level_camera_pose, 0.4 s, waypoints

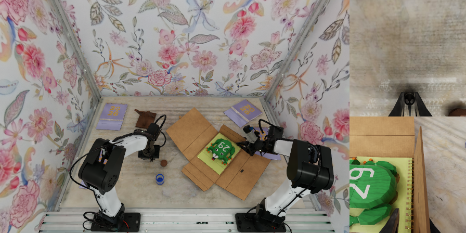R 358 828 507, -61 59 53, 67 2 74, 26. L -119 864 441, 1 98 19, 100 0 -3, 13. Camera 878, 1 77 64, 100 -1 0
R590707377439559553567502574026 L470716360501598519600500497013

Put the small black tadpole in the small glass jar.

R590707377439559552566503575026 L473703358500598518600500498007
